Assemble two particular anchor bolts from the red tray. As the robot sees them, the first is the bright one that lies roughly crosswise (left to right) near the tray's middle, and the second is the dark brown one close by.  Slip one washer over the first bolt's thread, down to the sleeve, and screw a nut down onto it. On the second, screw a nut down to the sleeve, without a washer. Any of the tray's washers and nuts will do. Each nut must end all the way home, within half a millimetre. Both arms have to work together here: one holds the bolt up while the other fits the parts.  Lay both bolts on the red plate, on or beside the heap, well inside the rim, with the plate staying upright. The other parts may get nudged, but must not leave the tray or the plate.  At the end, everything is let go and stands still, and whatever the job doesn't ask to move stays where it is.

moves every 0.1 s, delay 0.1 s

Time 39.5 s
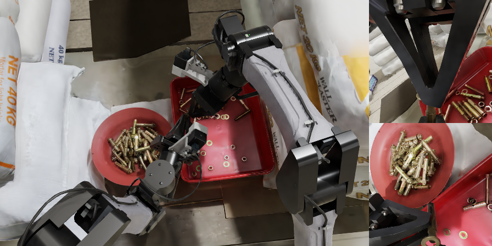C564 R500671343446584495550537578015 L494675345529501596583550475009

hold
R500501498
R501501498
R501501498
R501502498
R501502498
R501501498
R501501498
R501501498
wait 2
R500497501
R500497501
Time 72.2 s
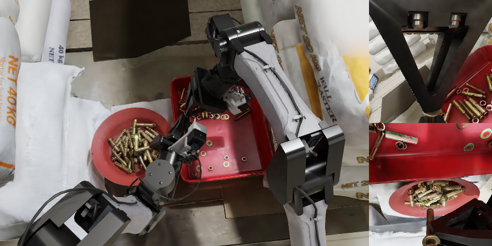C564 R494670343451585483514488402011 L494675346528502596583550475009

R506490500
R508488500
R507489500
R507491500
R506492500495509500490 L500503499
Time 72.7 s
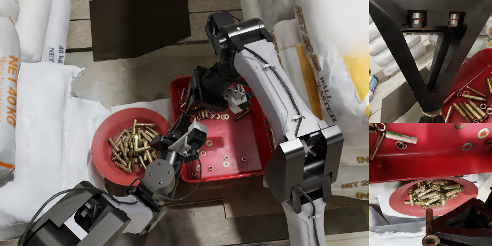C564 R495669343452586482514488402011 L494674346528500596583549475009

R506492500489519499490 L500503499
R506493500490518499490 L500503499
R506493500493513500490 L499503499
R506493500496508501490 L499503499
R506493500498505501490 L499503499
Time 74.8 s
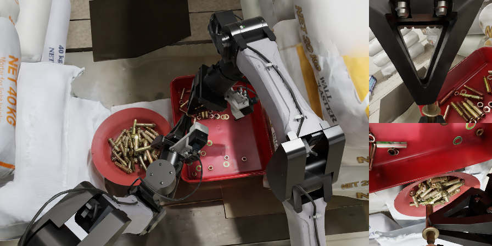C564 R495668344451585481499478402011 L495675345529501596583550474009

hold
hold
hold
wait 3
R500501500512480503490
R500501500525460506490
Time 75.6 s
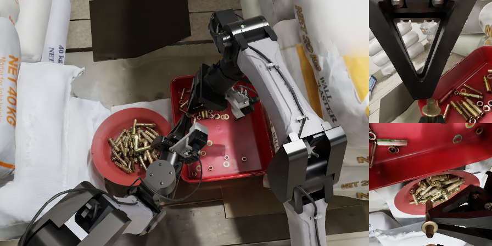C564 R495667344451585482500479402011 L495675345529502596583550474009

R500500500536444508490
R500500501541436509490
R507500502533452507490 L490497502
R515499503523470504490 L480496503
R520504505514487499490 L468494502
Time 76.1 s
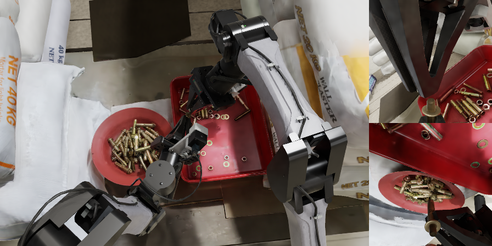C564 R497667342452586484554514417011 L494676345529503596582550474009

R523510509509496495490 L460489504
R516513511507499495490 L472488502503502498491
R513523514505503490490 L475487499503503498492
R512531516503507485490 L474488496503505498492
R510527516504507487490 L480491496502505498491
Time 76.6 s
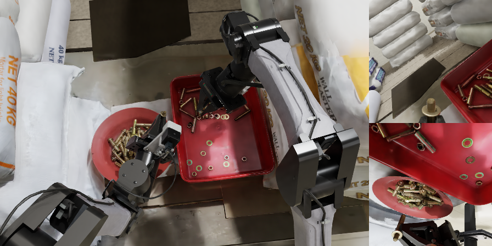C564 R503668341454588485558517421011 L480675345525503597583550477009

R511530517503511484490 L479489498503504498491
R510536517501513481490 L485490496503505498491
R510539518502516478490 L491492495502505499491
R510543519502517477490 L496492498503504499492
R512548519501519476490 L503492499503504498491
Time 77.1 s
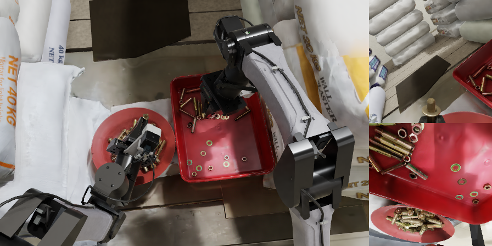C564 R506676344470595491550507414011 L469674343526503597583550476009

R514549521502520475490 L504494499502504499491
R515554521502520476490 L503496499502503499492
R515559519502519477490 L503497500
R513561517502516480490 L502497500
R511558516503512484490
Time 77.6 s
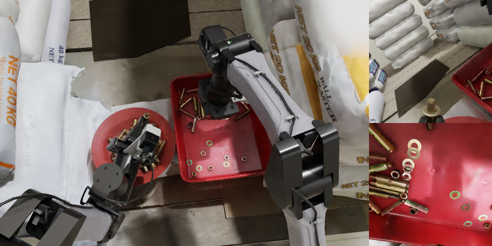C564 R508685347490599497533500405011 L470672343528501596583549475009

R509549514503508488490
R507545512502506491490
R506542512502504492490 L499502501
R505541510501503493490 L500502501
R505541507499502493490 L500503501
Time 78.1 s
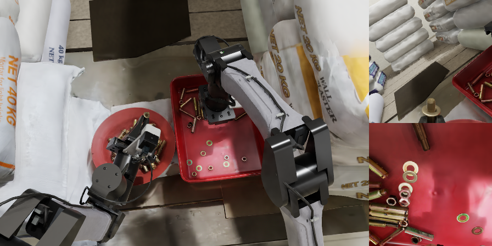C564 R510694349497600499525500403011 L470671343529500596583549475009

R505540505498502493490 L500502501
R505538504497501492490 L500502500
R506537503497501493490 L500502500
R506536503498501493490 L500502500
R505533503499501493490 L500502500
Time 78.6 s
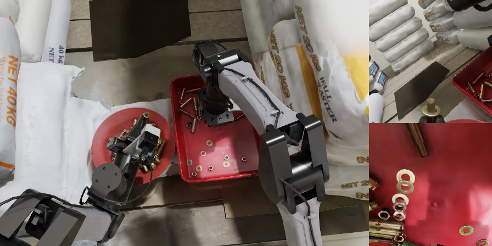C564 R510698349499600497525497403011 L470671343529500596583549475009

R505532503500501494490 L500502500
R505532502499501494490 L500502500
R505531503499501494490 L500502500
R505528504500501494490 L500502500
R505527504500501494490 L500502501
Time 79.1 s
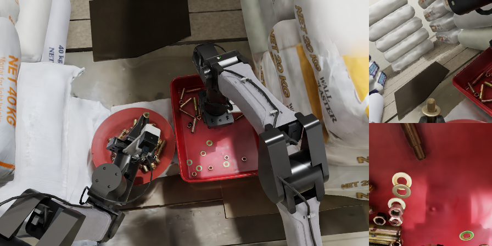C564 R510700349499600497525497403011 L470671343529500596583549475009

R505527504500501494490 L500502500
R504525502499501494490
R503517501499501496490
R502507501
R501502501
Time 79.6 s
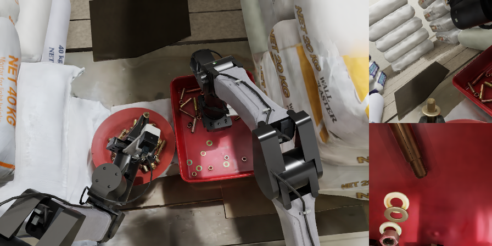C564 R511706349504600496524495403011 L470671343529500596583549475009

R501502501
R501502501
R501502501
R501500501501500499516
R500498500501500499516
R500489500500500499513
R501481494
R502474496
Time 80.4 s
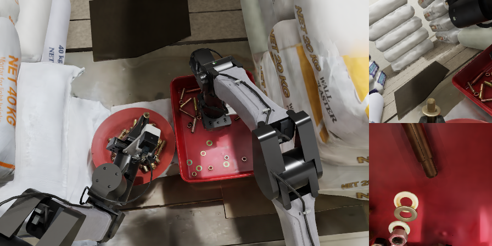C564 R511706351504600498523498403026 L470672343529500596583549475009

R504468499
R504474498498492500500
R505483494497484499500
R506492491496465498500
R506492492497449498500
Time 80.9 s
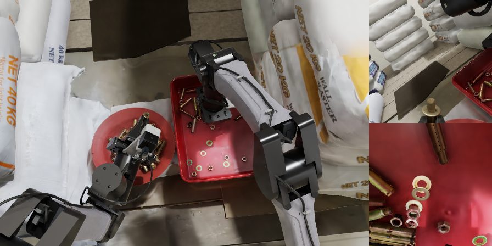C564 R510700352503600500530499405026 L470672343529500596583549475009

R505492493497438498500
R505493494497432498500
R505493494498430498500
R504493495498428499500
R504494495498427499500
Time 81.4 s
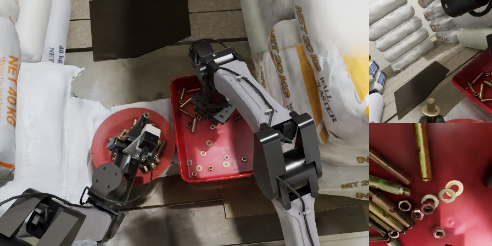C564 R512700351504600502584498447026 L470672343529500596583549475009

R504494495498427499500
R504494494498427499500
R504494495498427499500
R504497495501438499500
R503499495504450500500
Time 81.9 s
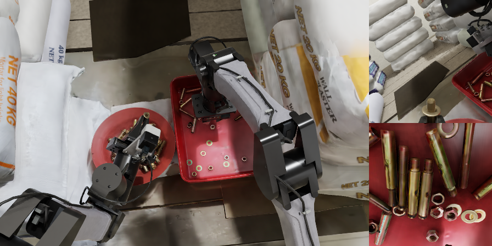C564 R514700352502600505596496526026 L470672343529500596583549475009

R502499497504460501500
R498487507507465503500
R496479512509475504500
R497479510508483504500
R497479508507490504500
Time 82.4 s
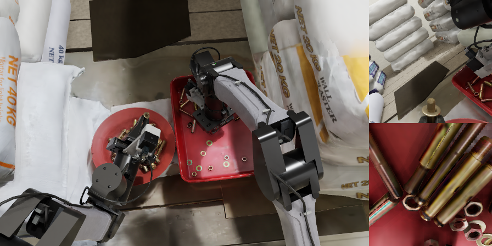C564 R516706349503600502578496562026 L470672343529500596583549475009

R497479508506493504500
R497479507506495504500
R497479507506496504500
R497480506505497504500
R497483505504498503500
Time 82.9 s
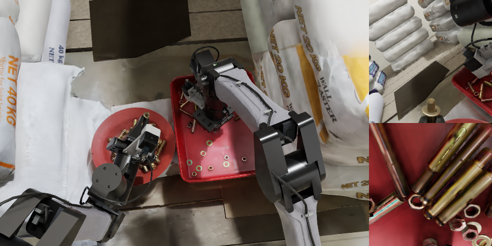C564 R516704350501600506573495568026 L470672343529500596583549475009

R498491503
R498498501
hold
R498501500
R498501500
R498501500
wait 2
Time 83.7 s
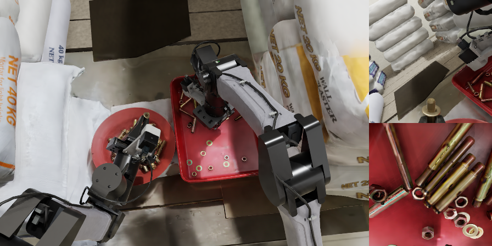C564 R515701351500600509572494570026 L470672343529500596583549475009

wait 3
R500504500499501500500
R500508500498501500500
R500511499497501499500
R500514498497501499500
R501517496496501498500
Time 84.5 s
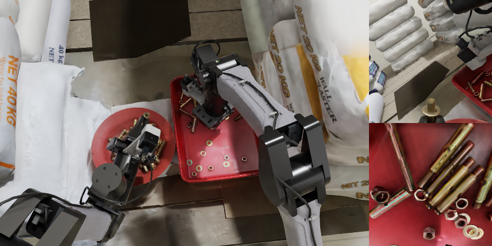C564 R515700352498600510572494570026 L470672343529500596583549475009

R502520495495501498500
R503523494494501498500
R503524494494502498500
R503524494494501498500
R502521494495501498500
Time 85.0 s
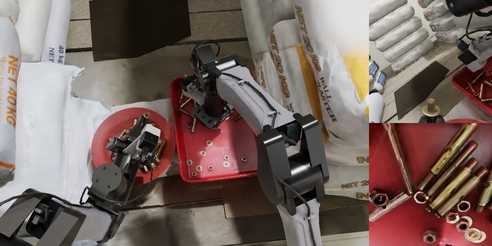C564 R515702351499600508572495570026 L470672343529500596583549475009

R502519495495501498500
R502518495495501498500
R502518495495501498500
R502517495496501498500
R502515495496501498500
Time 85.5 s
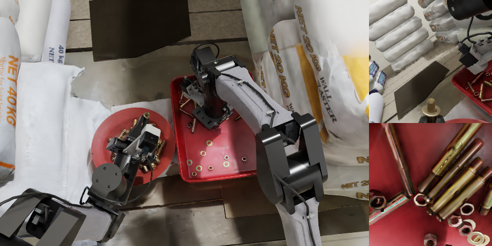C564 R515703351499600507572496570026 L470672343529500596583549475009

R502513496496501498500
R502509497497501499500
R501504498
R501501498
R501501498
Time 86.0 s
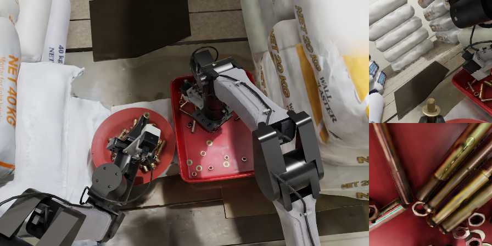C564 R515706350500600505572497569026 L470672343529500596583549475009

R501501498
R501501498
R501501498
R501501498
R500501498
R500501498
R500501498
R501501498
R501501498
R501501498
R500501498
R500501498
R501501498
R501501498
R501501498500500500475
R500501498500500500475
R500501498499500500490
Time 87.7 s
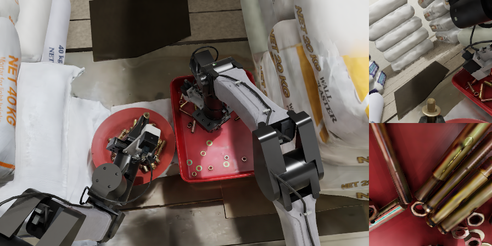C564 R515706351500600505572496569011 L470672343529500596583549475009

R500501498499500500490
R501501498500500500490
R500501498
R500501498
R501494498501500500490
R501486499502500501490
R500477499
R499469499501498501490
R498458498501494503490 L509501502
R496447502502490506490 L518502504
R493444505505484509490 L531502506
R492443505507479511490 L542499508
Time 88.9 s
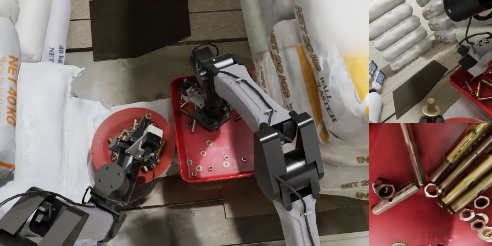C564 R515701348499600500570501572011 L473673343530501595583549474009

R495452504507483510490 L531497507
R494449504509481511490 L529499506500497500492
R492444506512479513490 L529502505500495500492
R493446508512482512490 L525502504500496500492
R492442508514480513490 L526502501500497500492
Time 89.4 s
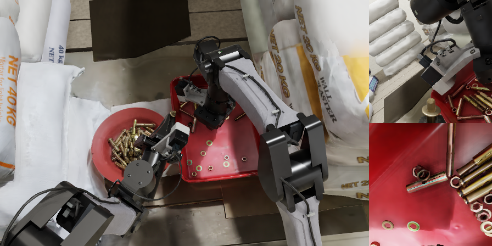C564 R513695347489599496554509584011 L488674345532500595583549472009

R492441507515478514490 L521502501500496500492
R491439505516475515490 L514499504500496500492
R491437504517474516490 L510498503500497500492
R489438503517473516490 L502498503500497500492
R488440502517473516490 L500497504500497500492
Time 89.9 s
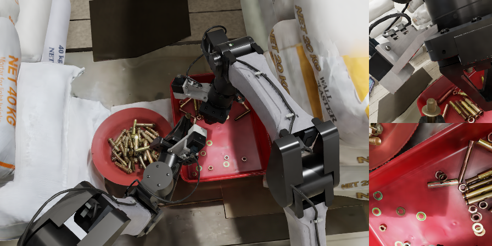C564 R511686347476597498532510594011 L495675344531501595582550473009

R486444502517472516490 L501496504
R486447500517472516490 L502496503
R485449500517472516490 L502496502
R485449499517472516490 L501497501
R484449499518472517490
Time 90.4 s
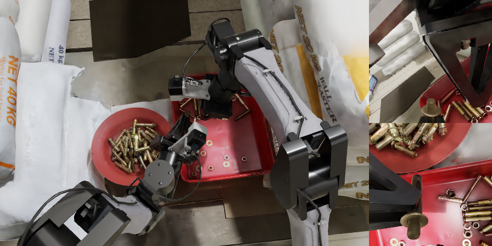C564 R506679347462592495502506600011 L494675345529501596583550475009

R484451498518472517490
R486456497517474517490
R487458498516476517490 L501498500
R490462499514482513490
R491468501512485511490
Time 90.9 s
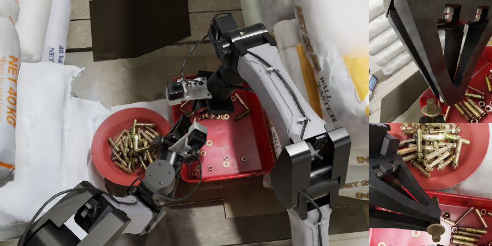C564 R501673346450586491476496597011 L494675345528501596583550475009

R492476501510487510490
R493483501508489508490
R495489502505492506490
R496493503504495505490
R497493504503496504490
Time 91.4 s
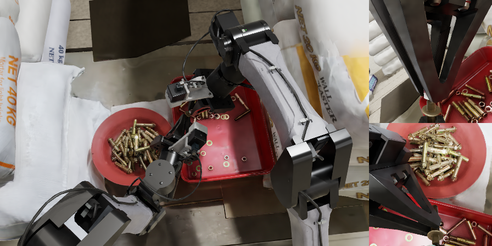C564 R499670345445583489464489593011 L494675345528501596583550475009

R498490504504497504490
R498489504504497504490
R498487504505497504490
R498487503505498504490
R498487504505498504490
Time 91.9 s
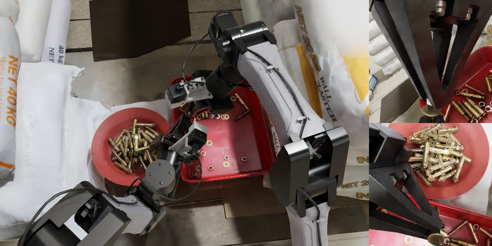C564 R498671345445582487463490592011 L494675345528501596583550475009

R498488503504498503490
R499488503504499503490
R499492501503499502490
R500496499
R500497499
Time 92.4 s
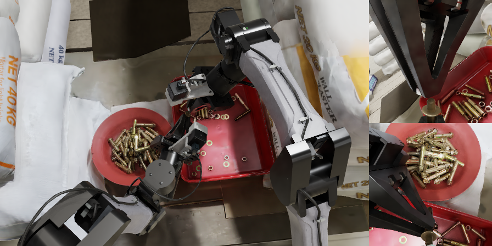C564 R498669346442581489462485591011 L494675345528501596583550475009

R500497499
R500497499
R500497499
R501497499
R500497499
R500498499
R500498499
R500497499
R500497500
hold
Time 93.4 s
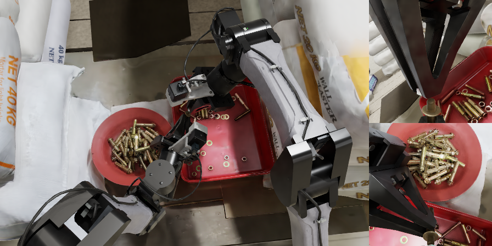C564 R498669346442581489462485591011 L494675345528501596583550475009

hold
hold
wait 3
R500503501
R499504501
R499505501
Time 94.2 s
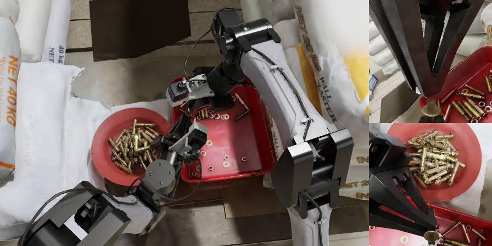C564 R498669345442581489462486591011 L494675345528501596583550475009

R499504503
R499502503
R498499504
R498497504
R499497504
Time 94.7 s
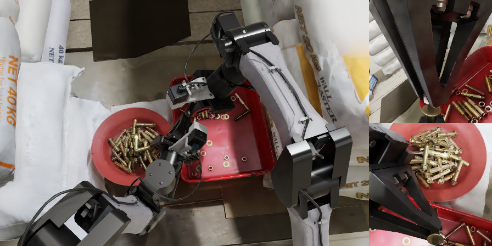C564 R498671345442581488462487591011 L494675345528501596583550475009

R499497504
R499497503
R499497502
R500497502
hold
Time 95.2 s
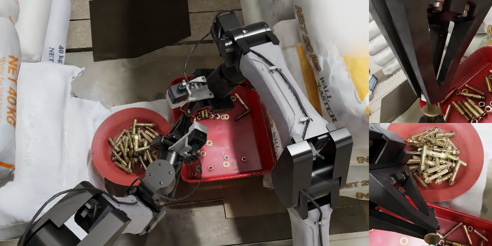C564 R498670346442581489462485591011 L494675345528501596583550475009

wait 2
R500501501499500499490
R500503501
R500504500
R501509499497500499490
R501510499496500499490
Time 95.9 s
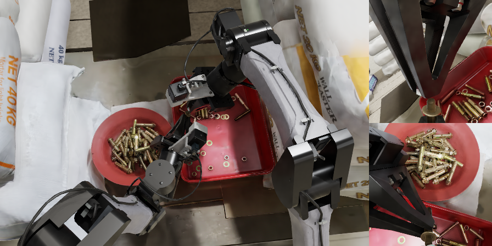C564 R498669346441580490462483591011 L494675345528501596583550475009

R501512499496500498490
R500513499496500498490
R500514499495500498490
R501514499496500498490
R501514499496500498490
R501514499495500498490
R501514500495500498490
R500514499496500498490
R498515498495500498490
R498515498495500498490
R499513498495501498490
R499509498496501499490
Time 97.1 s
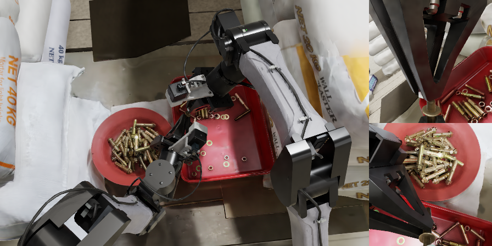C564 R498670347442581489462484591011 L494675345528501596583550475009

R499507497497501499490
R500507498497501499490
R500507498497501499490
R500507498497501499490
R500507498
R500506498
R500505498
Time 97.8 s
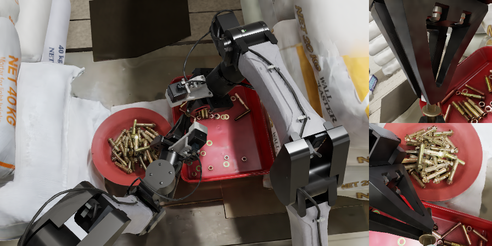C564 R498671347442581489463486592011 L494675345528501596583550475009

R500504498
R500504498
R500502499
hold
hold
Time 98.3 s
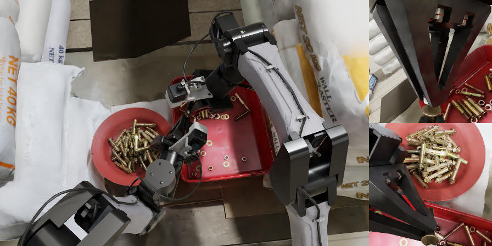C564 R498672346442581488463487592011 L494675346528502596583550475009

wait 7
R500501499496506499490
R499502499491513498490
R499502499480529495490
R500502500471543493490
R500501500465554492490
R500500500461559491490 L501498500
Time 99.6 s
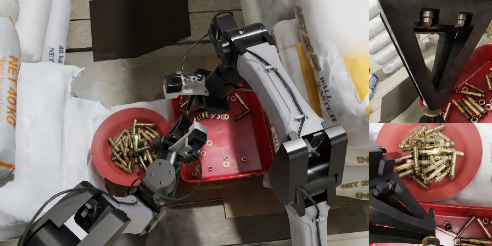C564 R498673346443581489489506599011 L494676346528502596583550475009

R500500500460562491490 L501498500
R500500500459563490490 L501498500
R500500500458564490490 L501498500
R500500499458564490490 L501498500
R500499500458564490490 L501498500
